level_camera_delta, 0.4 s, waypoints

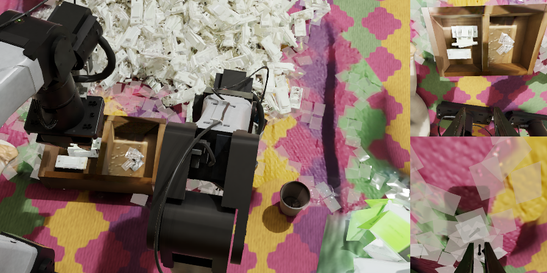R 29 856 363, -1 100 -2, 80 -1 -60, 14. L -199 707 366, 0 100 -2, 100 0 -9, 34. Camera 870, 0 88 47, 100 0 0

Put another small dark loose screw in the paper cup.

R500501499500500500498 L500500500500500500501
